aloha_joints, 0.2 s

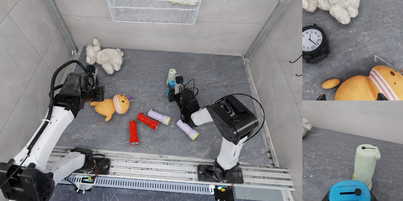R joints 32 109 37 61 10 2, 419 -77 102, 92 35 -19, 36 -93 0, 38. L joints -6 59 50 -37 -3 -2, 306 280 185, 69 -4 -72, -6 -100 -1, 61. Camera -113 8 840, 50 3 -87, 6 -100 1
[-0.112, 1.029, 0.870, -0.638, -0.057, -0.034, 0.65, 0.566, 1.907, 0.653, 1.067, 0.181, 0.032, 0.41]

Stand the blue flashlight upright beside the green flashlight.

[-0.115, 1.032, 0.875, -0.641, -0.023, -0.012, 0.66, 0.563, 1.908, 0.652, 1.075, 0.182, 0.033, 0.00]
